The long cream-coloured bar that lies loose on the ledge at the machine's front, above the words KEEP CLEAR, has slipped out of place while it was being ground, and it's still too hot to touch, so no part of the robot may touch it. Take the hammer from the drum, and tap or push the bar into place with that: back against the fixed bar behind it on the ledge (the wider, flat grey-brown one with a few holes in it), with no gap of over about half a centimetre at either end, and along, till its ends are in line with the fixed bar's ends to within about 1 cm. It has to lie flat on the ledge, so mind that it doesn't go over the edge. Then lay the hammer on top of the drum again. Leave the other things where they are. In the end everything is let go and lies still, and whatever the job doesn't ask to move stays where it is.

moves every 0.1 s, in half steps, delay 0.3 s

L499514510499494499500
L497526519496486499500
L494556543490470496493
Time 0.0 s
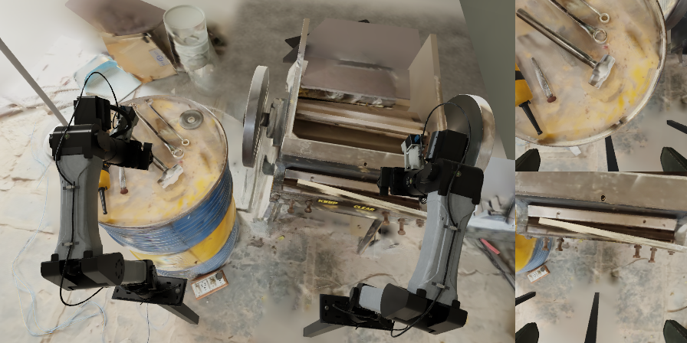C558 R595672350503589546600501493092 L421672367506589546599500487092

L490578561486456495492
L485606576480440493489
L483620582477428493493
L480626585477420493490
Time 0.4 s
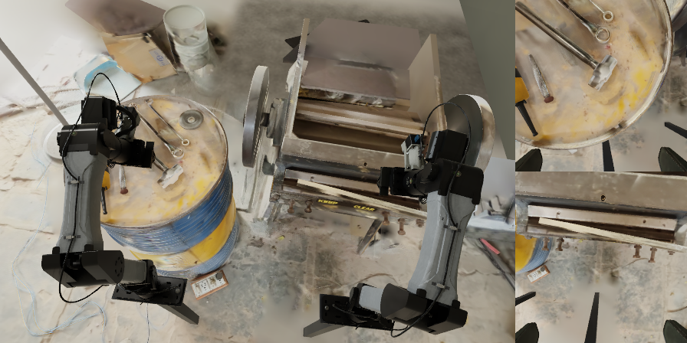C558 R595672350503589546600501493092 L421678371504590543600498494087

L479626586477418493492
L479620583478418494490
L483610584483422495493
L486578584493432499493
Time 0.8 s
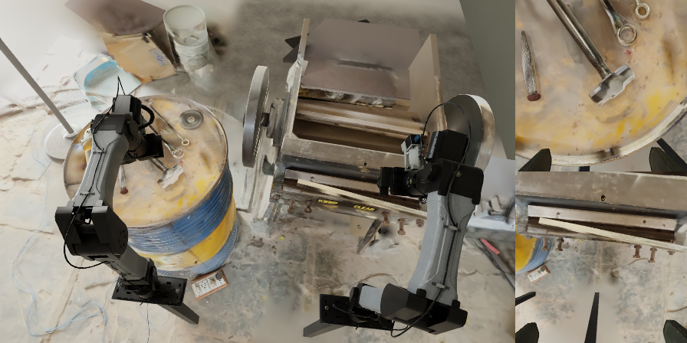C558 R595672350503589546600501493092 L419699385496595529596496526074

L488556578499440499500
L490532561503454500500
L492520547504464501500
L493504532504478501500
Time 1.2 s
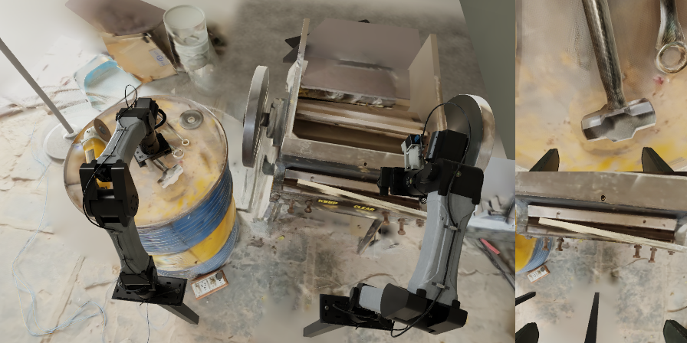C558 R595672350503589546600501493092 L417719395491599511583502556064

L496494523506486503500
L495488517504492504500
L495488514504496504500
L495490514504498504500
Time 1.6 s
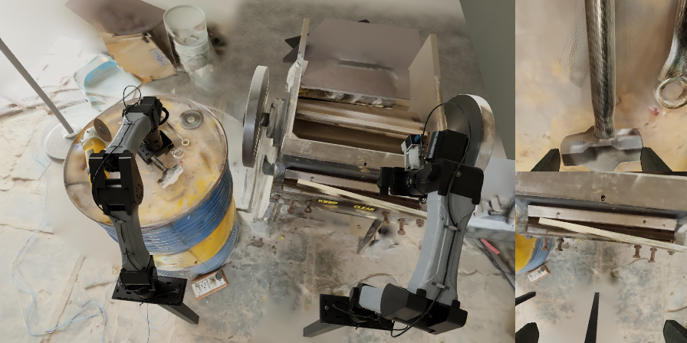C558 R595672350503589546600501493092 L416726402489599508570502571062

L496492513
L496494510
L499496507
hold
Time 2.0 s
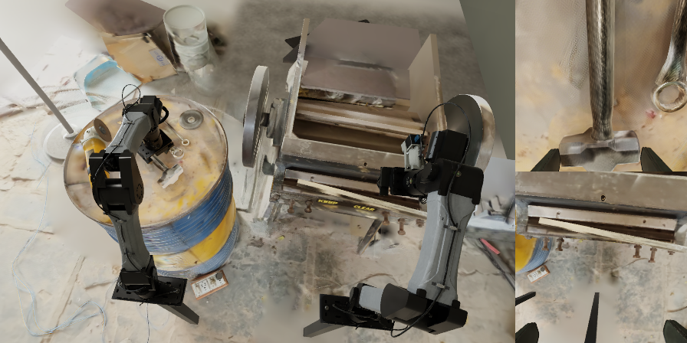C558 R595672350503589546600501493092 L416726402489599508569502572062

hold
hold
hold
hold
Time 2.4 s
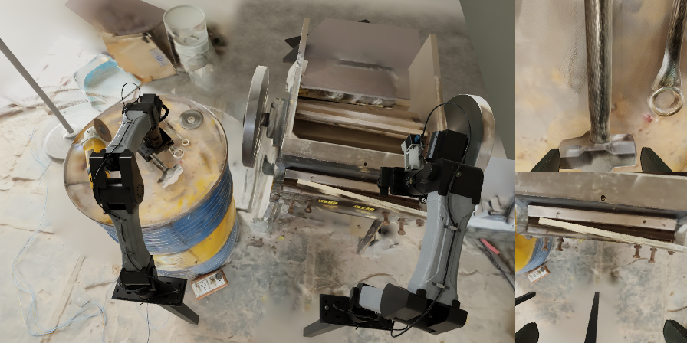C558 R595672350503589546600501493092 L416725404487599510568502573062

L496526502
L492552506
L487574502497498500500
L487582491493498499500
L488572486493498499500
L487558488
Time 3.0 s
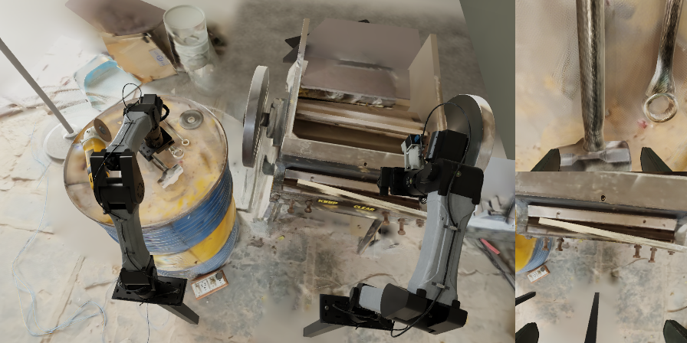C558 R595672350503589546600501493092 L416727406487598512568500573062

L485540489
L484536488
L484536488
L484536488
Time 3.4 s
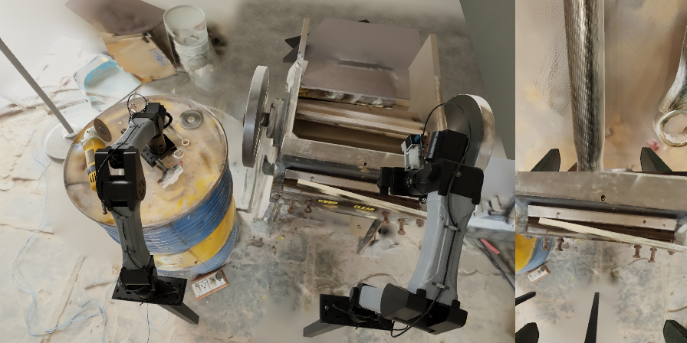C558 R595672350503589546600501493092 L416737407487599511568501573062

L485538487494498500500
L485536487
L485534487
L484532485
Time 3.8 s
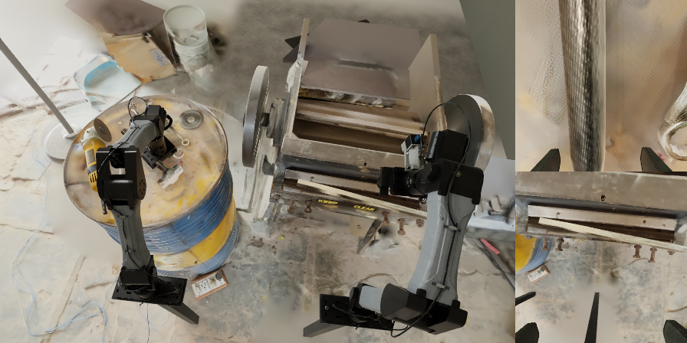C558 R595672350503589546600501493092 L415740407487599511568500573062

L484528485
L484522485
L486518485
L486518485
